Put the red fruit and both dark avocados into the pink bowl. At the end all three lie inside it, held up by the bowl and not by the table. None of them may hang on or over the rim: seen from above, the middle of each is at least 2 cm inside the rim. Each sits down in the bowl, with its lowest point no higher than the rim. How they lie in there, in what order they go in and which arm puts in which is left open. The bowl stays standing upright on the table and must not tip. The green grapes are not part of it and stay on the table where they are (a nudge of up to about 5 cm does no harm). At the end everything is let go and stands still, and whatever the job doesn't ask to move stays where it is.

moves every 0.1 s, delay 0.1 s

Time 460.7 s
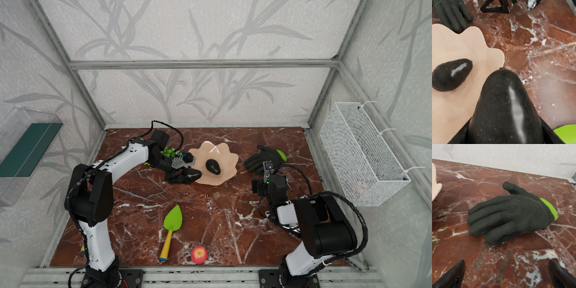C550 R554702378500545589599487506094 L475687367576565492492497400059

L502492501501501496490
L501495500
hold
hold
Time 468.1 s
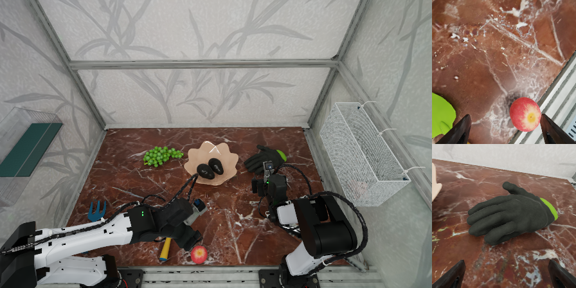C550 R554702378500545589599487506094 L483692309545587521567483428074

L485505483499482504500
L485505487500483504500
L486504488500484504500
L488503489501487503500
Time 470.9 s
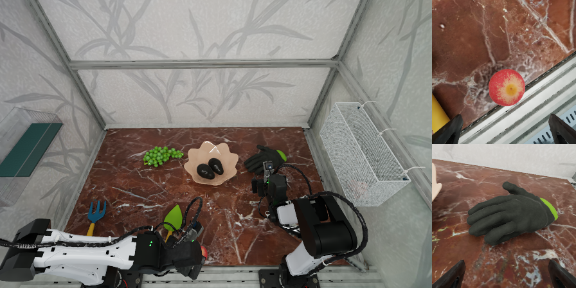C550 R554702378500545589599487506094 L481701297530591528585488448092

L509524505
L509519504
L508518503
L505521503
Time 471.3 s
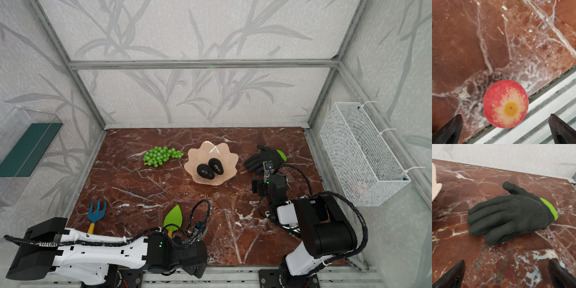C550 R554702378500545589599487506094 L485704299532590529584487448092

L502521502
L501519501
L501518501
L501518501
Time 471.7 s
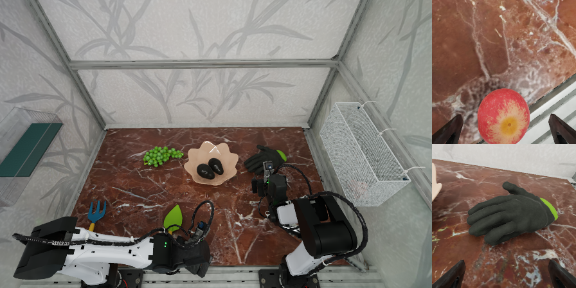C550 R554702378500545589599487506094 L486708300532590530584487448092

L500518500
L499516500
L498514499
L496512498
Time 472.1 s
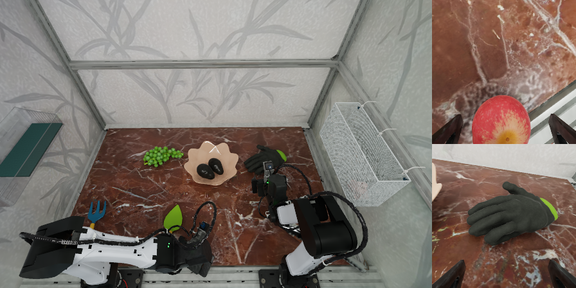C550 R554702378500545589599487506094 L487710300532590530584487448092

L496511498498502501500
L495511498498502502500
L494511498498502502500
L495509498498501502500
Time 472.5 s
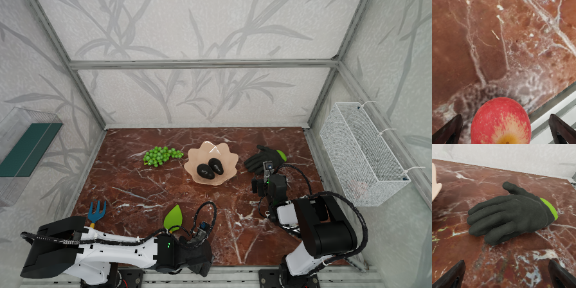C550 R554702378500545589599487506094 L487711300532590529584487448092

L497506498
L500502499
hold
hold
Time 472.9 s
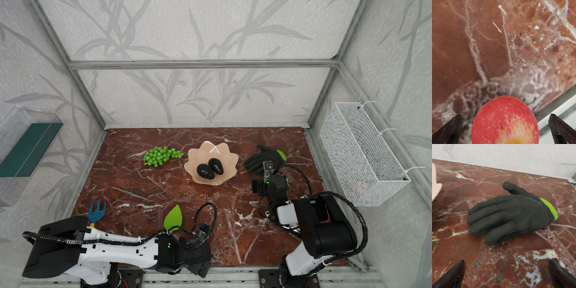C550 R554702378500545589599487506094 L487712300532591528584487447092

hold
hold
L499501500500500500460
L499500500500500500460
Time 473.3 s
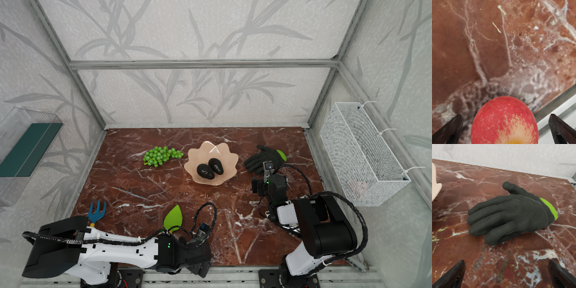C550 R554702378500545589599487506094 L486713300532591528584487447074

L499500500500500500464
L500499500500500500481
L500500500500500500483
L500500500500500500484
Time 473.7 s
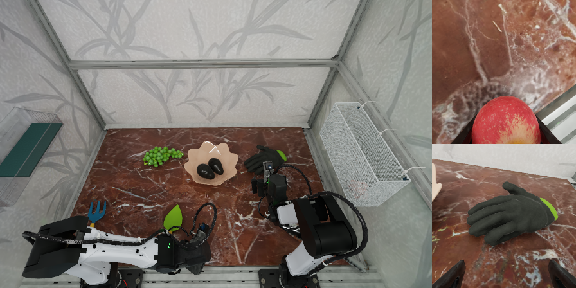C550 R554702378500545589599487506094 L486712300531591528584487448054

L500500500500500500484
hold
L500486501501497500490
L500473501503495500490
L500453509505490501490
L502435519508486499490
L502434535509484499490
L495443548510483502490
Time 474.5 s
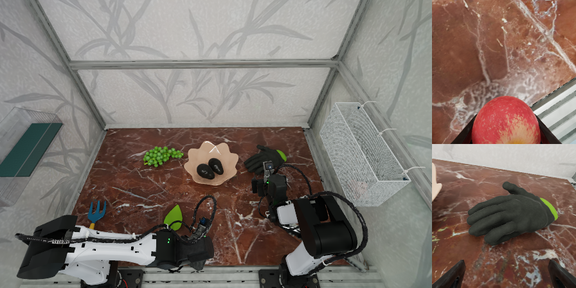C550 R554702378500545589599487506094 L489698303531589533588487454054

L489463554509484504490
L489477552508486505490
L492487547507489506490
L496489546508491505490
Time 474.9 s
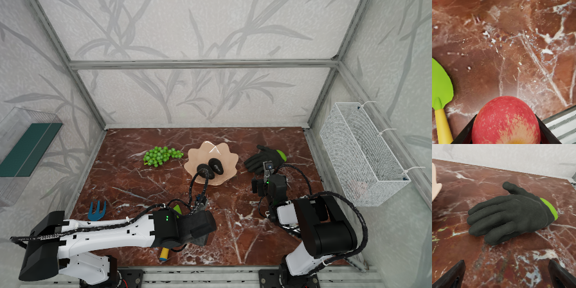C550 R554702378500545589599487506094 L486690321520588543595492471054

L500486547508491503490
L502484548509492502490
L503484550509491501490
L503484550510491501490
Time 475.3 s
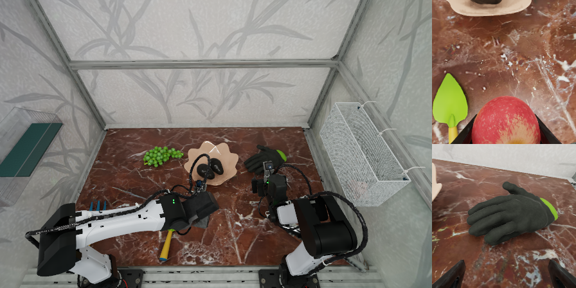C550 R554702378500545589599487506094 L486689335513587548598497480054

L504484550510491501490
L505483551510491500490
L505482552510491500490
L504482552510491500490
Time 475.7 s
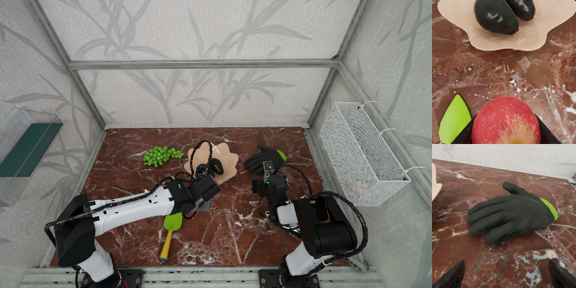C550 R554702378500545589599487506094 L486688350507584553599499489054

L504482552510491500490
L504483552510490501490
L503483551510490501490
L502484551510490501490
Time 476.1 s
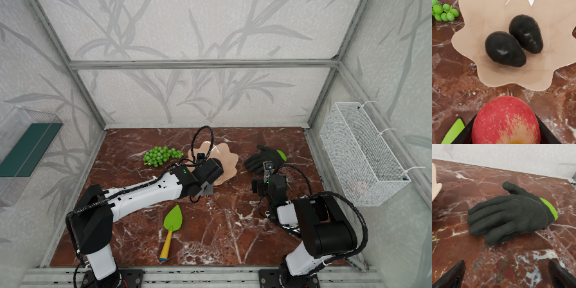C550 R554702378500545589599487506094 L487686365501581558600499499054

L500485549510490502490
L499485546509490502490
L499486535508492502490
L498491528507493503490
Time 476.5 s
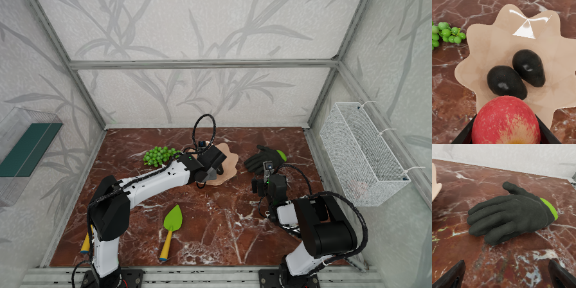C550 R554702378500545589599487506094 L487685378496578563600499507054

L497494523506494503490
L498496522506494502490
L497496520506494502490
L498493519506494501490
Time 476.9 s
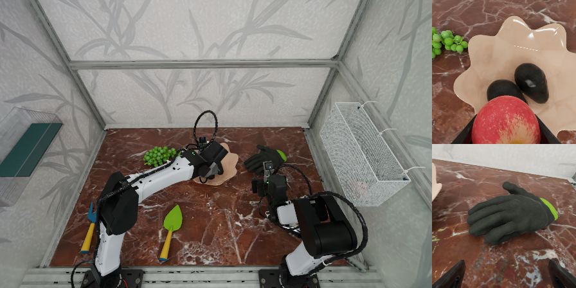C550 R554702378500545589599487506094 L487687382492577563599501510054

L500491518506495500490
L500490517506495500490
L499491516506495500490
L500492516506495500490
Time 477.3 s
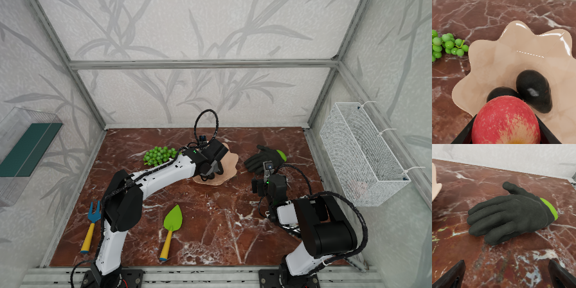C550 R554702378500545589599487506094 L487688386491576564599502512054

L500492514506495500490
L500491512506496500490
L500489509506496500490
L500488509506496499490
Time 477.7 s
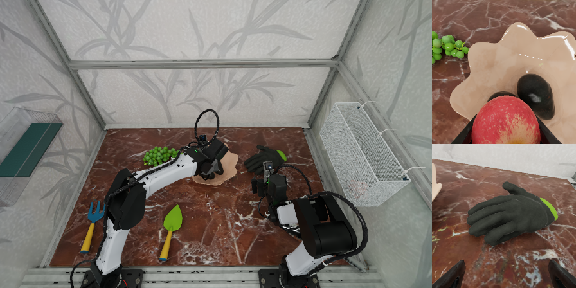C550 R554702378500545589599487506094 L487689387489576564599503513054

L500488508505496499490
L501488508505496499490
L501490507504497499490
L499495504503498500490
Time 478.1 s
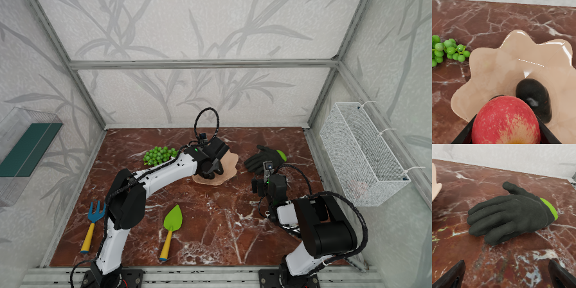C550 R554702378500545589599487506094 L487686389489573567599501516054

hold
hold
hold
hold
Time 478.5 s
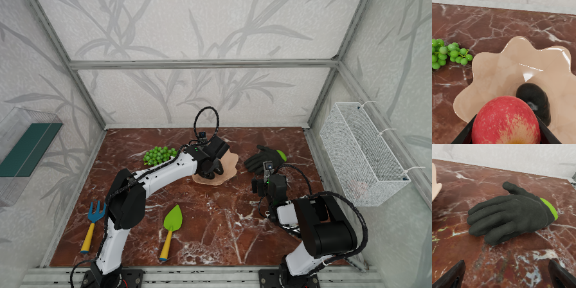C550 R554702378500545589599487506094 L487686389487572568599501517054

L501502499
L500502499
L500502499
L500502498
L500502498
L500502498
L500502498
L500502498
L499502499
hold
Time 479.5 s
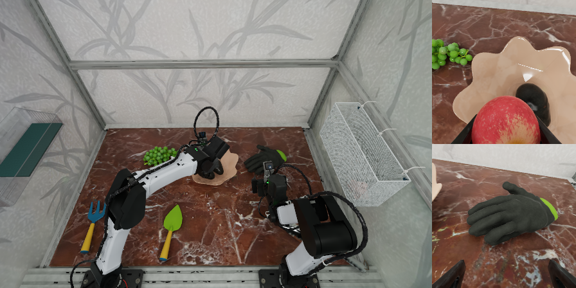C550 R554702378500545589599487506094 L487686389487572568599501517054

hold
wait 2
L502499511
L503498522
L505501536
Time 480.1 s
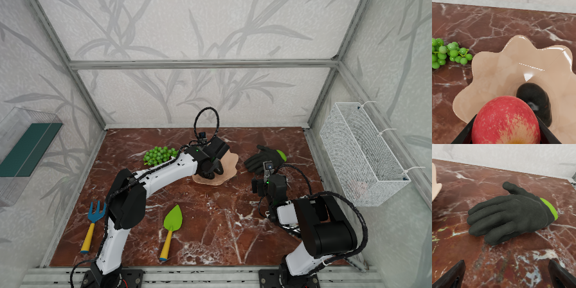C550 R554702378500545589599487506094 L487687391487572568598501517054

L504503544
L503504537
L503514530498503500490
L504519523497503500490
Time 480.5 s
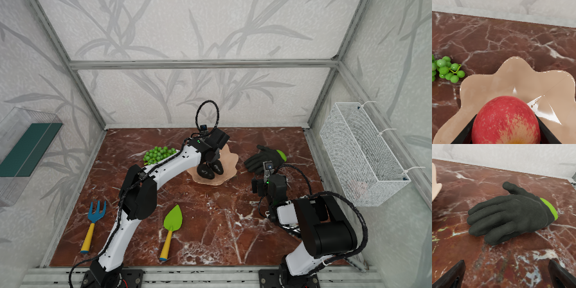C550 R554702378500545589599487506094 L487690405486571568598501520054

L506521521498503500490
L506513516499503499490
L505510510500503498490
L506505508501503497490
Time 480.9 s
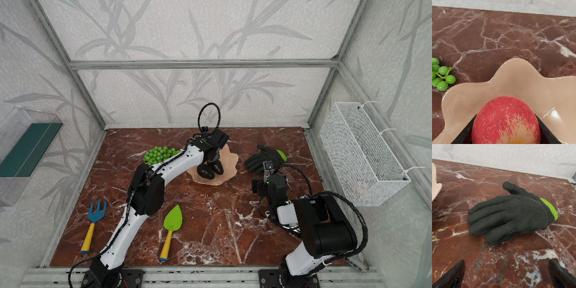C550 R554702378500545589599487506094 L487698409485573567598504518054

L506506508502502497490
L504512506
L502516504
L501516503
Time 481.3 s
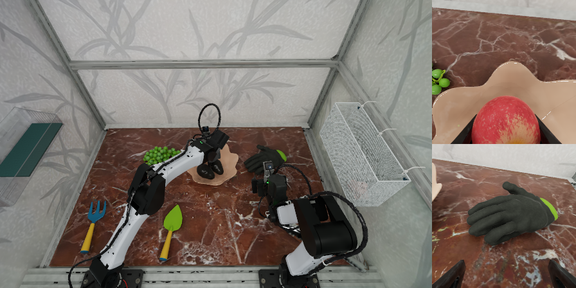C550 R554702378500545589599487506094 L488701410486572568598502518054

L501514503
L502511504
L502511505
L501509504
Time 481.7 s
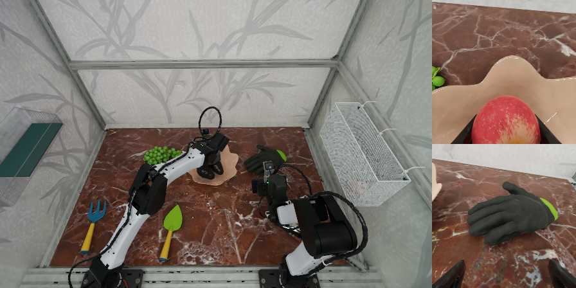C550 R554702378500545589599487506094 L489703410486572568598502518054

L500508503
L500505502
L501504502
L501504502
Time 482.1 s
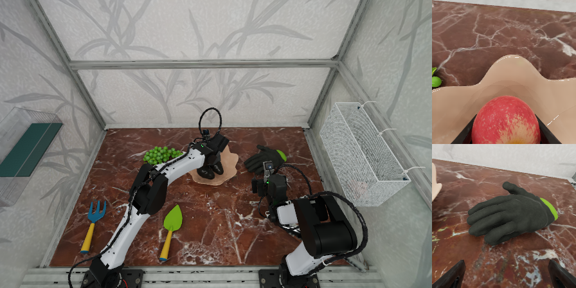C550 R554702378500545589599487506094 L489704410486572568598502518054

L501503502
L500503501
L500503501
L501502500
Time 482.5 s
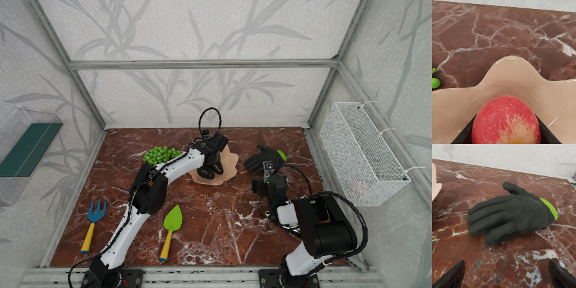C550 R554702378500545589599487506094 L488704411487572568598501517054

L501502499
L501502499
hold
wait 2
L500501499499500500517
